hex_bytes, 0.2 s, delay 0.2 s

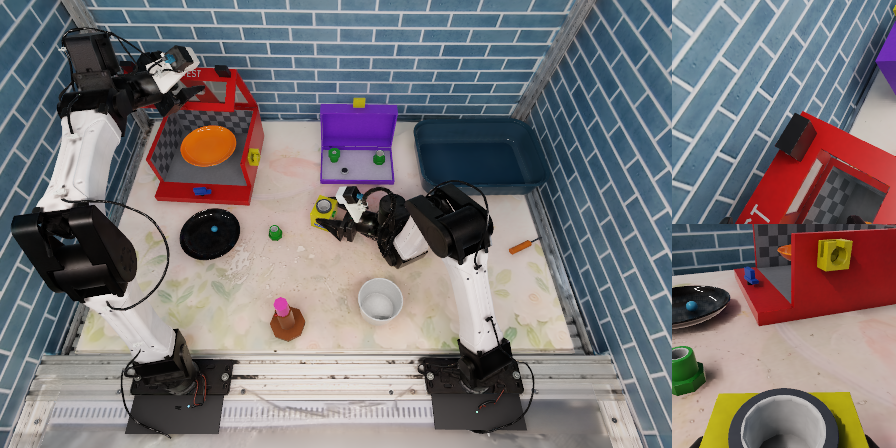R -18 785 509, -93 9 37, 37 0 93, 64. L -294 491 645, 55 33 77, 49 62 -61, 50. Camera 833, 1 86 51, 100 -1 0

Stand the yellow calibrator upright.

800800800800800800C1E7F27F28957EC80083672E
